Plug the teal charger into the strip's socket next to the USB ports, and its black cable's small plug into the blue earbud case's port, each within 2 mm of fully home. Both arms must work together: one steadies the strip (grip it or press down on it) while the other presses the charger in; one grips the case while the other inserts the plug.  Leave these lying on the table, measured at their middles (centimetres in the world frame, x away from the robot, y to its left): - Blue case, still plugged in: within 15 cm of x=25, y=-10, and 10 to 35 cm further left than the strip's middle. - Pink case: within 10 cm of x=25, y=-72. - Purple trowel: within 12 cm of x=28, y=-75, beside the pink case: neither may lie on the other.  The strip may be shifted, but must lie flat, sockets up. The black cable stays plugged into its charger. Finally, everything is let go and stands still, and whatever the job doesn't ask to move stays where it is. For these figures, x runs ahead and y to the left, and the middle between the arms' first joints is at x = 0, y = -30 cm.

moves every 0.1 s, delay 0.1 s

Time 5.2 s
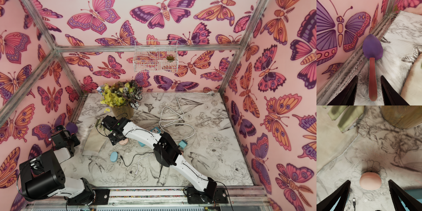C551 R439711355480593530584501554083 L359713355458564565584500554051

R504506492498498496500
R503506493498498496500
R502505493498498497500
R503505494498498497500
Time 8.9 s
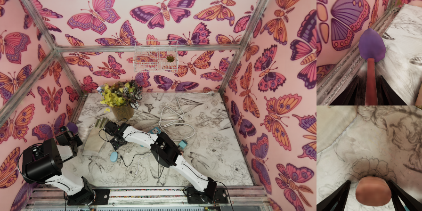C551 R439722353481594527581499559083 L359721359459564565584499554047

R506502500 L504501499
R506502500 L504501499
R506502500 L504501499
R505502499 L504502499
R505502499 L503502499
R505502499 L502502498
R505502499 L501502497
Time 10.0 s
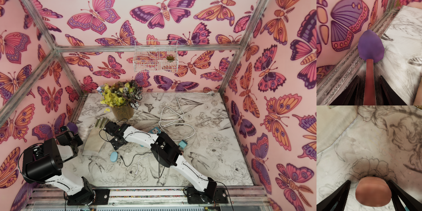C551 R439723353480594528581500559083 L359721359458563565584499554047

R504501499 L502503497
R504501499 L502503497
R504501499 L502503497
R504501499 L502503497
R504501499 L501502498
R504501499
R503501499
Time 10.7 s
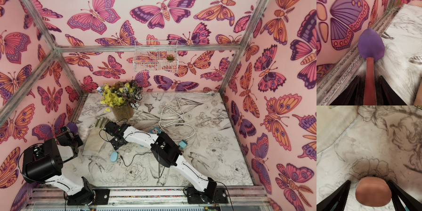C551 R439723353480594528581500559083 L359722358458564565584500554047

R503501499
R503501499499500499460 L500500500500499500460
R503501499499500498460 L500500500500499500460
R503501499499500498474 L500500500500500500474
R503501500499500499482 L500500500500500500481
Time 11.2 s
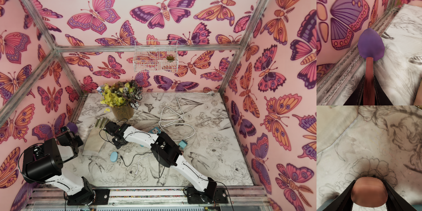C551 R439723353480594527580500560057 L359722358458564565584500555019

R503501500499501499481 L500500500500500500481
R503501500499501499481 L500500500500500500481
R503501500
R503501500
R503501500
R503501500
R503501500
R503501500
R503501500
R503501499
R503501500
R503501500
R503501499
R503501500
R503501500
R503501499
R503501499
R503501500
R503501500
R503501500
R503501499
R503501499
R505479498 L511483500
R508457496 L521466500500501500490
R515442495 L529455499500504500490
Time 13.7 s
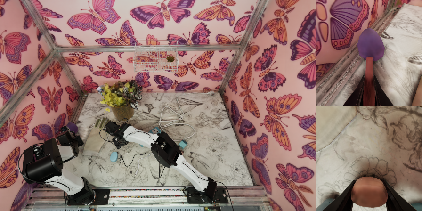C551 R443722352484596524580498559057 L362719359459564565584500554019

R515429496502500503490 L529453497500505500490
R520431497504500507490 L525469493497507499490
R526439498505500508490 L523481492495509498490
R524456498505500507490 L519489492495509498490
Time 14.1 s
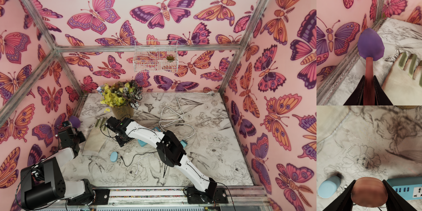C551 R451710350487597523581497558057 L370706359462560570587499548011

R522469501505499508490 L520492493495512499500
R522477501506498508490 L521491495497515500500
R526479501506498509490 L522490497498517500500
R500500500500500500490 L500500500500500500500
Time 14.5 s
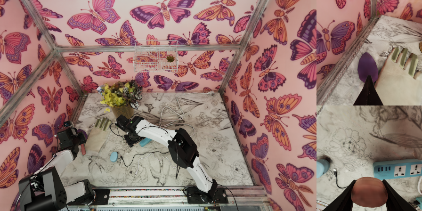C551 R466706346491598520582495557057 L375703357469562572591499541000

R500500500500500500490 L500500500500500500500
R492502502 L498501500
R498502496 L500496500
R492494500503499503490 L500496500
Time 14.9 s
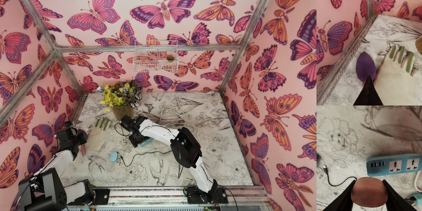C551 R471709346496599517582494556057 L376704357470563572592499539000

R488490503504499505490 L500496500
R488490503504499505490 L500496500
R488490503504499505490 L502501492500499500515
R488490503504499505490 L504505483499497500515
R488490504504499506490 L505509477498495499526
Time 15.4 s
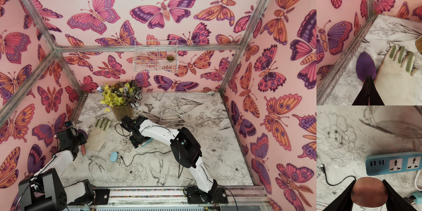C551 R471709345496599517582494556057 L376704355470563572592500539014

R488490504504499505490 L505510477498495499515
R489491503504499505490 L503511480497495499508
R490491503503499505490 L502510485496496499500
R490491503503499505490 L502508487496497499516
